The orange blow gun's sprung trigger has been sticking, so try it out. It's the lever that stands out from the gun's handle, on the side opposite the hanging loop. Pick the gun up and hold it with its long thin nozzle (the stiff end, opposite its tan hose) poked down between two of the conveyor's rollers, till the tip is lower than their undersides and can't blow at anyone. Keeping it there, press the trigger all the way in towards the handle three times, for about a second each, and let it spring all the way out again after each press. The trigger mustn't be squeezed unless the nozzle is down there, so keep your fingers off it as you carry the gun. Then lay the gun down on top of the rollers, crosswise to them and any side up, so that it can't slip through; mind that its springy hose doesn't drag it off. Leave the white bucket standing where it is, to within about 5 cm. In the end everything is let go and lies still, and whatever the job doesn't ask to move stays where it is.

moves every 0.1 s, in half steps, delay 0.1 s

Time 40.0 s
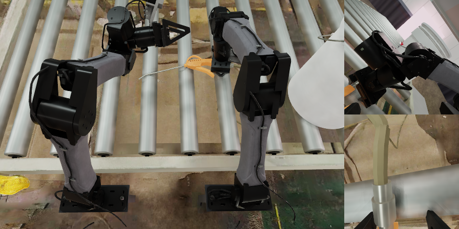C568 R555667374525596509480515403059 L513614369599496516508424436092

R515496499
R515496499
R512496498
R509496500
R509496500
R509496500
R509496500
R509496500
R509496500
R509496500
R509496500
R508496498
R508496498
R508496498
R508496498
R508496498
R510498511500500500460
R513502525500500500460
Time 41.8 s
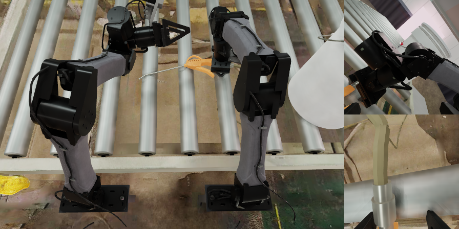C568 R555667374526596509479515403050 L513614369599496516508424436092

R507504521500500500460
R491506518500498500476
R489486510501498502476
R493464513504498503476
R513444516506496503490
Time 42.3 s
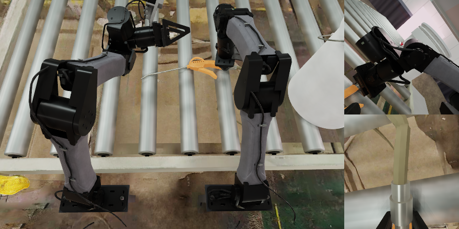C568 R558666376526596507478513403024 L513614369599496516508424436092

R532428519509494504490
R556436521509494504490
R566448520509492504490
R557460518507490505490
R553472520507486505490
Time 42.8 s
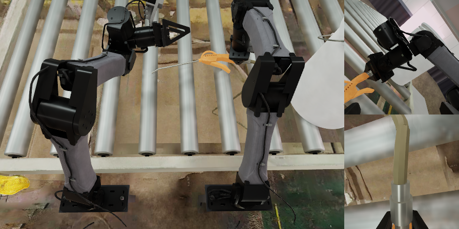C568 R571658377526596508478514404024 L513614369599496516508424436092

R552476527512484505490
R550484531513486503490
R551498532513488503490
R544510538515488499490
R532514544516488501490
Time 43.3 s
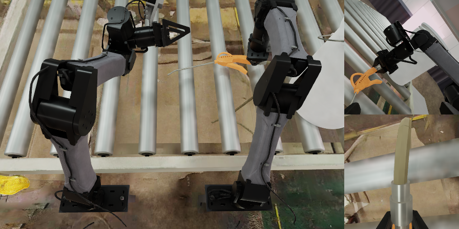C568 R586658375524597506481511403024 L513614369599496516508424436092

R516522544518488500490
R503526541516490501490
R495526539513492500490
R494514541518494500490
R494508541518494500490
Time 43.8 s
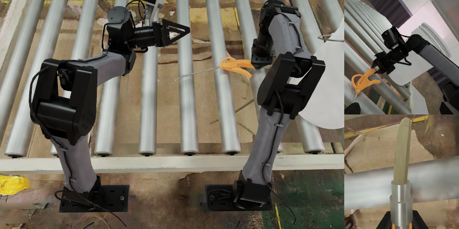C568 R590664376524597506484510402024 L513614369599496516508424436092

R494508537516496501490
R494504537516496501490
R493508535516496501490
R492512533515496499490
R491510531513496500490
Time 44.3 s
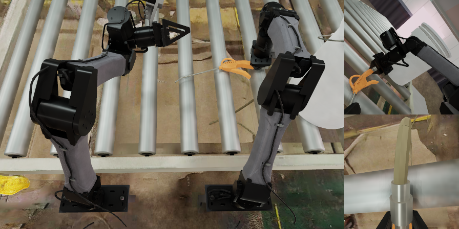C568 R590667376523597508484511402024 L513614369599496516508424436092

R491506530512496498490
R491506530512496498490
R491506530512496498490
R491506530512496498490
R491506530512496498490
R491506530512496498490
R491506530512496498490
R493504522508498498537
R496502513506498499537
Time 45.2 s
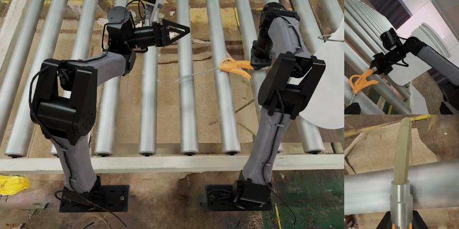C568 R590667376523597508484512402030 L513614369599496516508424436092

R496498513506498499530
R496492513
R487468514508498498500
R479444511508498498500
R463408512516496496500
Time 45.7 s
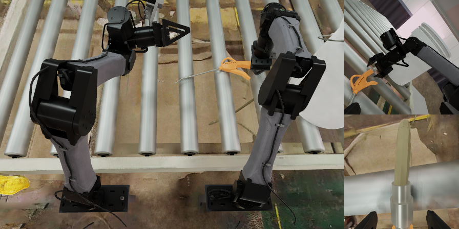C568 R590667375523597506484510402059 L513614369599496516508424436092

R451374519524496494500
R439358521534494491500
R429344528540492491500
R433360528542494490500
R444390522536496491500
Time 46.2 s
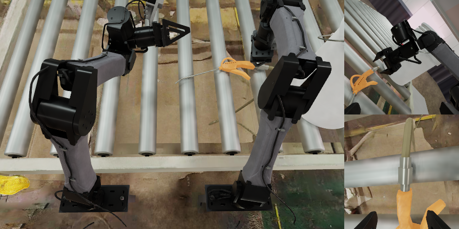C568 R582648376524595518489521403059 L513614369599496516508424436092

R464434518526500493500
R478458523522502495500
R484468522520502494500
R483464524521502496500
R483458529522502495500
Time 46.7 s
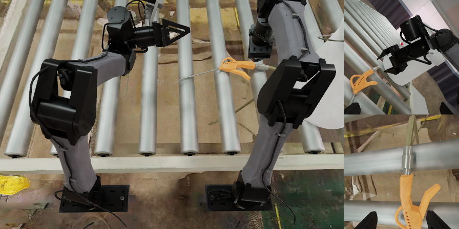C568 R580645375526595519489522403059 L513614369599496516508424436092

R484456531523500497500
R484456531523500497500
R484456531523500497500
R482456530523500497500
R484456531523500497500
R484456531523500497500
R484456531523500497500
R484456531523500497500
R484456531523500497500
R484458526521500496500
R488466520516500496500
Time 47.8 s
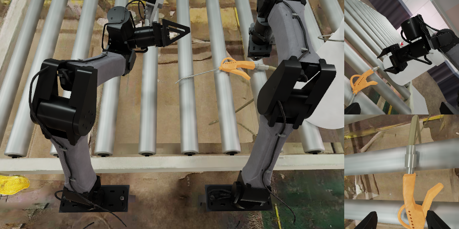C568 R579643376526594523489526404059 L513614369599496516508424436092

R494482514510500497500
R500494509
R502498508
R501498506
R501498506
R501498506
R501498506
R501498506
R501498506
R500500504
R500500504
R500500504
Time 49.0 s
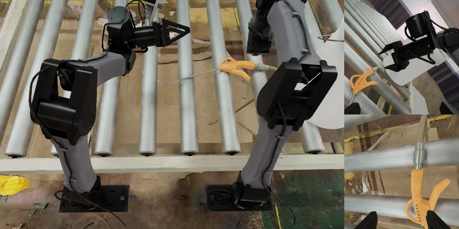C568 R578640378527592528490531406060 L513614369599496516508424436092

hold
hold
hold
hold
hold
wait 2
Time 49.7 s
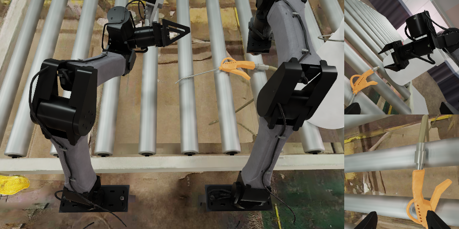C568 R578639379527592528490532406060 L513614369599496516508424436092

hold
hold
hold
hold
hold
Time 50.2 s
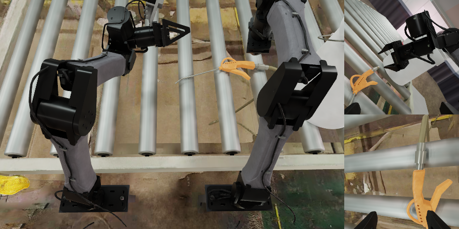C568 R578640379528592528490532406060 L513614369599496516508424436092

done
